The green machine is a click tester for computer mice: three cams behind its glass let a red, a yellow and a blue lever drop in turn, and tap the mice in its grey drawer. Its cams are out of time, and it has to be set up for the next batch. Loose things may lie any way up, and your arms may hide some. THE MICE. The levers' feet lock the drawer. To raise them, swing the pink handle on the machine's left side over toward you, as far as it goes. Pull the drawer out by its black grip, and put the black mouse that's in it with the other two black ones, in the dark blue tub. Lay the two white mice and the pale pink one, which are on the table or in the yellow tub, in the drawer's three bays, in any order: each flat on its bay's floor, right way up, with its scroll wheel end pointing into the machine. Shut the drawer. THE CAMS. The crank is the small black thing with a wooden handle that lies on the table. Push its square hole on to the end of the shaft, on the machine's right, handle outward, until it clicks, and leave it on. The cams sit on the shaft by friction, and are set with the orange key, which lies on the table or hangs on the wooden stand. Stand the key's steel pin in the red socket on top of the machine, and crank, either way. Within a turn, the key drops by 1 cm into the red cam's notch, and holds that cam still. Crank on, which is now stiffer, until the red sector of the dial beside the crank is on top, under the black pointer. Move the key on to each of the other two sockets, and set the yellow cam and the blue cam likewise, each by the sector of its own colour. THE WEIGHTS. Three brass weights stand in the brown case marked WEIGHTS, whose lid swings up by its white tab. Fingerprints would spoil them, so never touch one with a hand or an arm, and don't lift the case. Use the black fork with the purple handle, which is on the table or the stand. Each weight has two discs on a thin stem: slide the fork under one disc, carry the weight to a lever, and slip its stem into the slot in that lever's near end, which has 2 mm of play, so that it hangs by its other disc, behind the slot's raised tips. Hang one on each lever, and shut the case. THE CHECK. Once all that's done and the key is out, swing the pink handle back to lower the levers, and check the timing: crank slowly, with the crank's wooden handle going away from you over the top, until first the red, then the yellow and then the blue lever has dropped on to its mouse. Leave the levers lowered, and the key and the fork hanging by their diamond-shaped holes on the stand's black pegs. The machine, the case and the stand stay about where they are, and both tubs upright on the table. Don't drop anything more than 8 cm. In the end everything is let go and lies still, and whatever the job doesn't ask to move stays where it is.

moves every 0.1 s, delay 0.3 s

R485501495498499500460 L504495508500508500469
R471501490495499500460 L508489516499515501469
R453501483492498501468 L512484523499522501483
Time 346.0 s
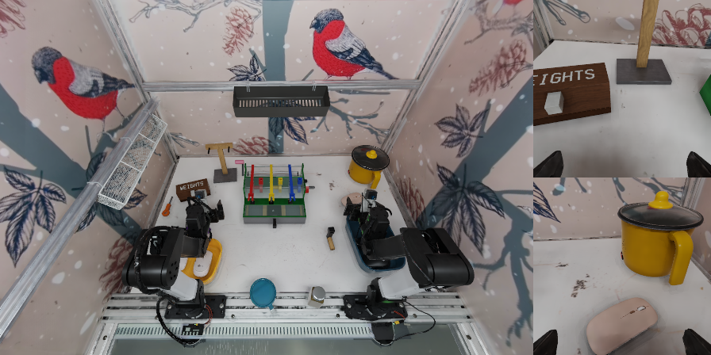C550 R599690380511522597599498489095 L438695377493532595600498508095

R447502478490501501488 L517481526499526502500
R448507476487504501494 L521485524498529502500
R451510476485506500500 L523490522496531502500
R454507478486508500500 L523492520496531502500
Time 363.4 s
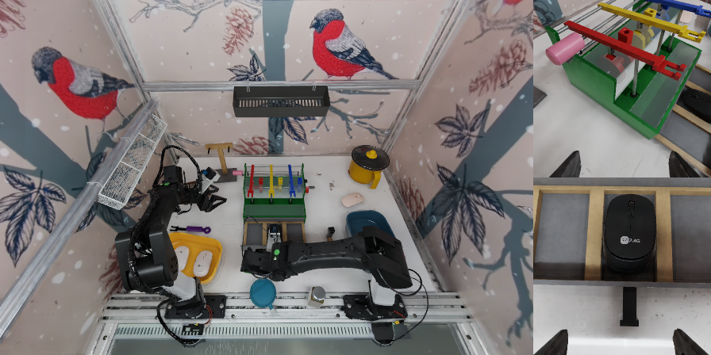C550 R506692326495585552600505502080 L454675363562563546566490426068

R505518556479497492500 L472530429470468521500
R502537536484495492500 L472530427470468521500
R501548519490494492500 L472530424470467521500
R501544506495495493500 L472529427471468520500
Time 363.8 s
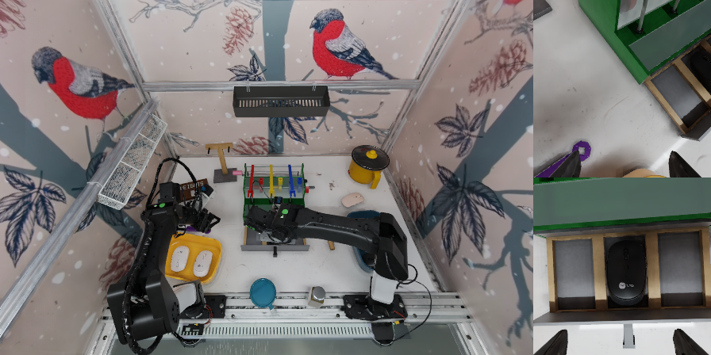C550 R509684342496592538600507495080 L449681346539581544585488448068

R500535507499497494500 L472528429472470519500
R498529511502499495500 L477532449479477515500
R499526513503499496500 L482535467485484511500
R499526513503500495500 L488524484492491507500
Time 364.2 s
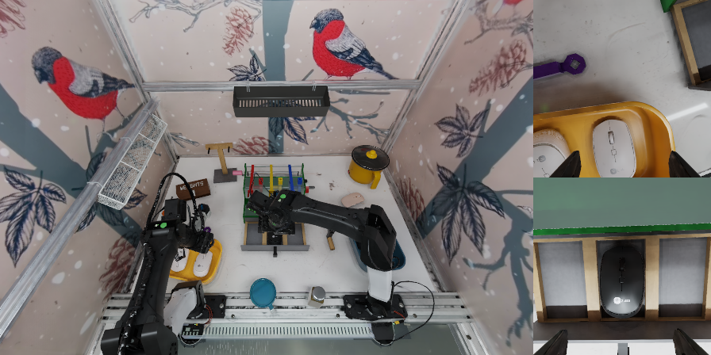C550 R509690344497596527600504499080 L443691323512596526598494479068

R499526513503500495500 L491510495497494505500
R500526513503500495500 L493500503501497504500
R500526513503500495500 L494499503501498504500
R500526513503500495500 L495499502501499504500
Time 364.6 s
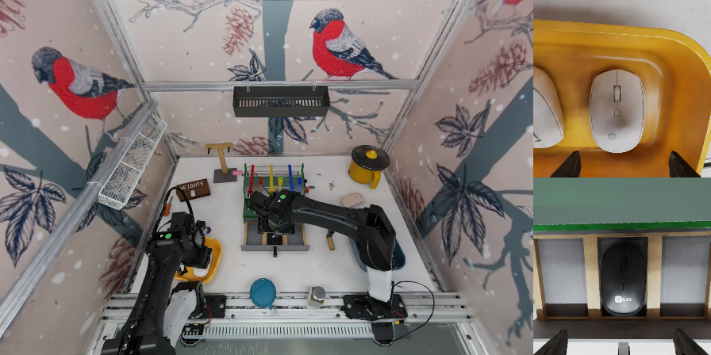C550 R509690344496596527600504499080 L441698316505598517599497488068

R500525513504500495500 L495499501501499503500
R500525514504500495500 L496499501500499503500
R501523513504500495500 L496499501
R501517513504500496500 L496499501
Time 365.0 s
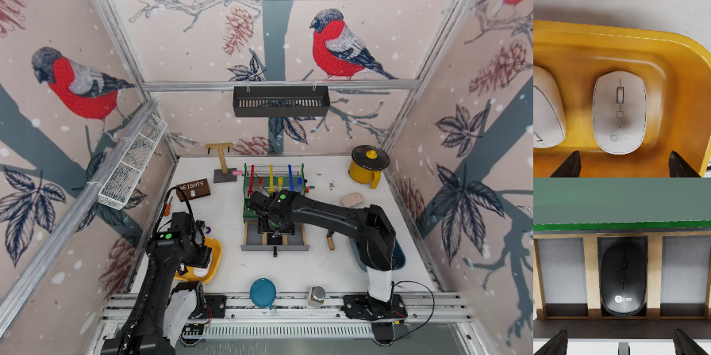C550 R509690344496596526600504499080 L441698316505598518599497489068

R501516513504501497500 L495499501
R501516512504501497500 L495499501501499503500
R502516513504501496500 L495499501
R502516512504501496500 L496499501
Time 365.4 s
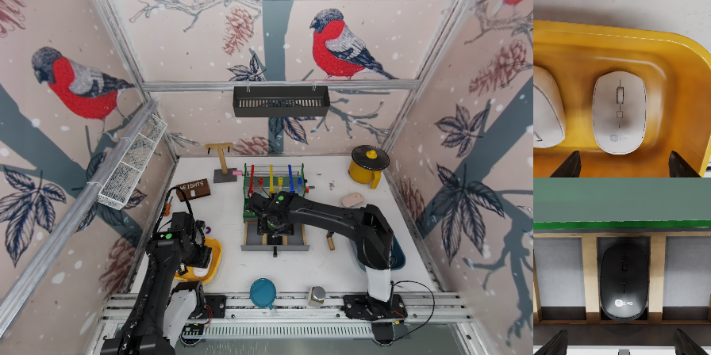C550 R508692344497597526600503500080 L441698316505598518599497489068

R502515512504501496500 L496500501
R502515512504501496500 L495500501
R502515512504501496500 L496500501
R502515512504501496500 L496500500
R502515512504501496500 L496500500
R502514511504501497500 L495500500
R502509509503501498500 L495500500
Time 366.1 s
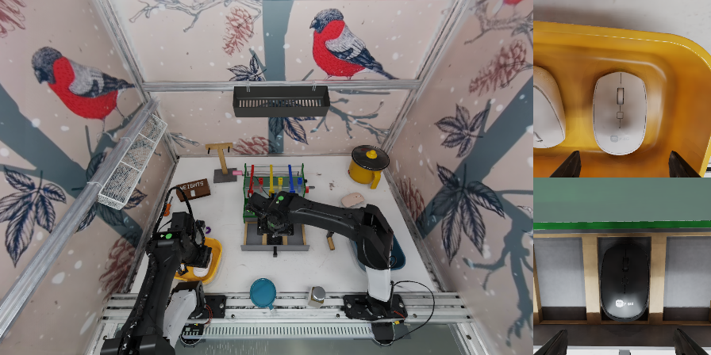C550 R508693344497596526600503500080 L441698316504598518599497489068

R501503506 L496500500
R500499505 L496500500
R501500504 L496500500
R501500504 L496500500
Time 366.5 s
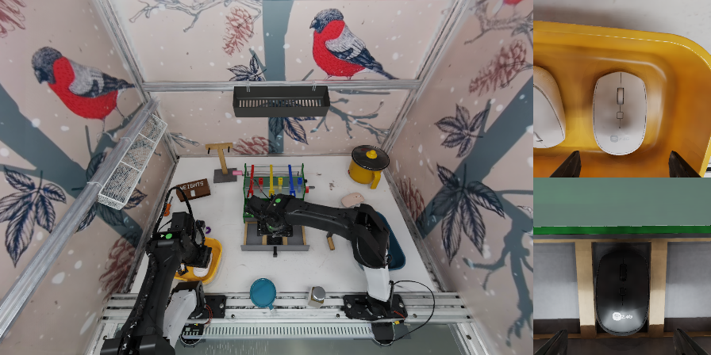C550 R508696346500596528600500500080 L441698316504598518599497489068

R501500503 L496500500
R501500503 L495500500
R502500503 L496500500
R502500503 L496500500
R501500503 L497500500
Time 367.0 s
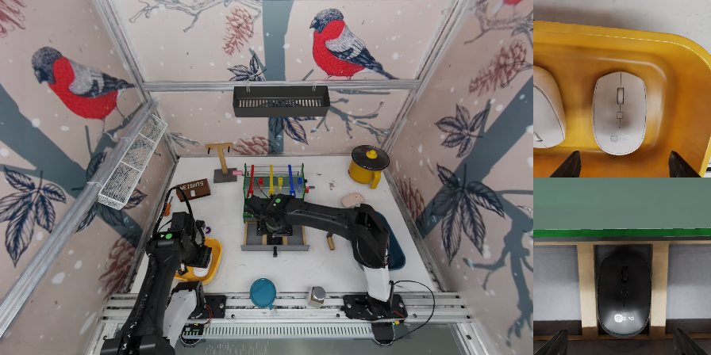C550 R508696346500596529600500500080 L441698316504598518599498490068

R502500503 L497500500
R502500503 L497500500
R501500503 L497500500
R501500503 L497500500
R502500503 L497500500
R502500503 L498500500
R502500503
R502500503
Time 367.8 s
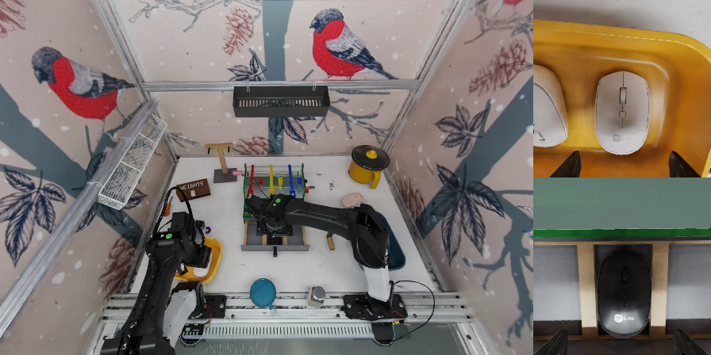C550 R508696346500596529600500500080 L440698316503598518599499490068

R502500503
R501500503
R501500502
hold
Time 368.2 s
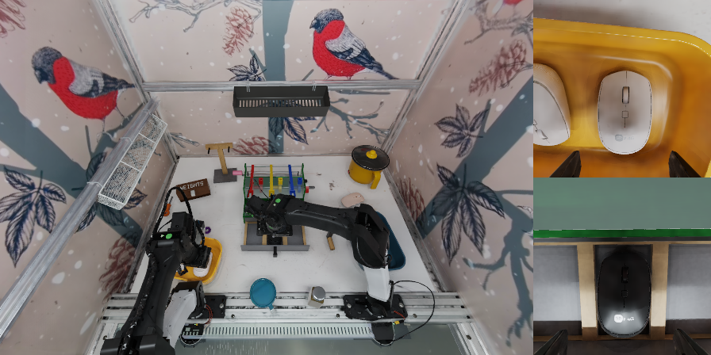C550 R508696346500596529600500500080 L440698316502598517599500490068

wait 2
R500511503
R500519504501501500500
R501523505
R499522505
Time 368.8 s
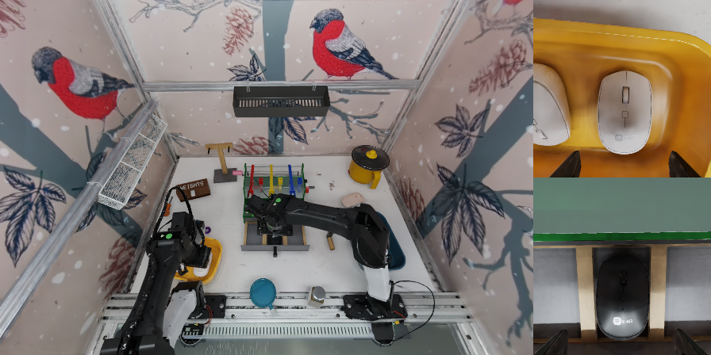C550 R508697347500596529600500500080 L440698316502598517600500490068

R497517505
R496514505
R496511504
R497511503
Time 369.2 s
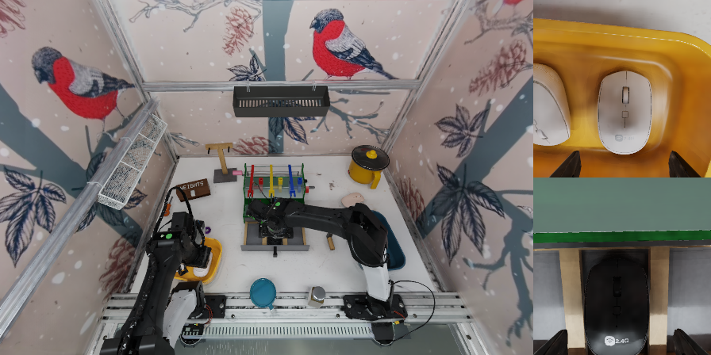C550 R510704347502596529600499499080 L440698316502598518600500490068

R497511501
R498511501
R498511501
R498508501
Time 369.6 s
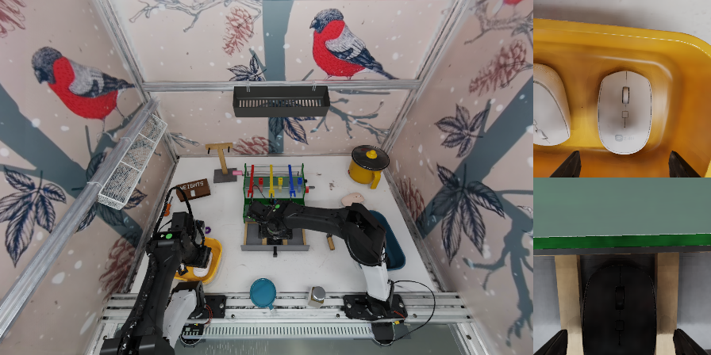C550 R509707348501595530600500499080 L440698316502598518600500490068

R498505501
R498503500
R499502500
hold
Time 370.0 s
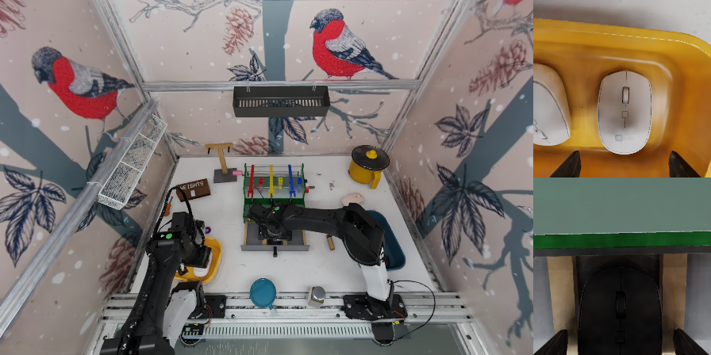C550 R509709348500595530600500499080 L440698316502598518600500490068

hold
hold
hold
hold
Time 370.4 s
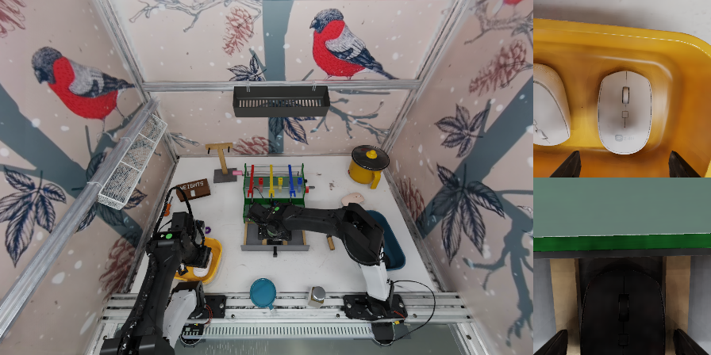C550 R509710348500595530600500499080 L440698316502598518600500490068

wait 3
R500500500500501500495
R500500500500501500495
R500500500500501500490
R500499500500501500490
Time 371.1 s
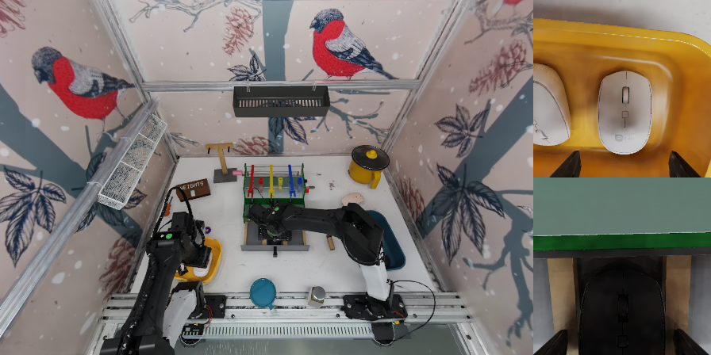C550 R509710348500595530600500499078 L440698316502598518600500490068

R500499500500500500490
R500499500500500500490
R500499500500500500490
R500499500500501500490
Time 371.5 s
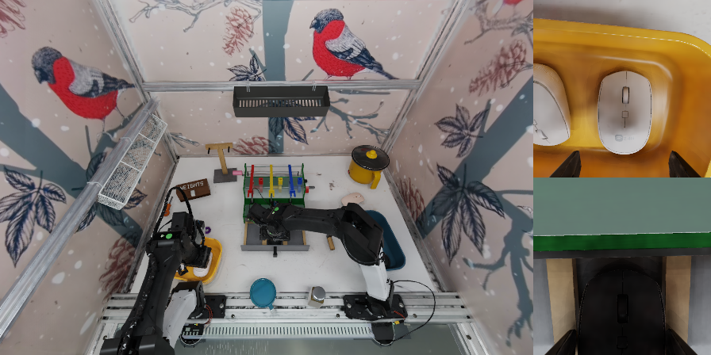C550 R509710348501595530600500499064 L440698316502598518600500490068

R500499500500501500490
R500499500500501500495
R500499500500500500495
R500499500500501500495
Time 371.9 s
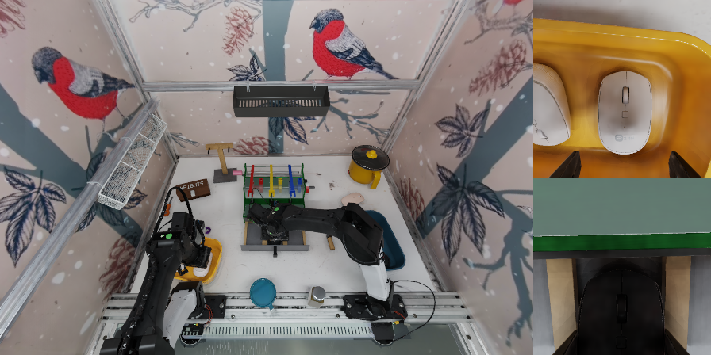C550 R509710348501595530600500499059 L440698316502598518600500490068

R500499500500501500505
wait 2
R500484501
R500469501
R510451502501505501500
R519438504501509502500
R543440504502516502500
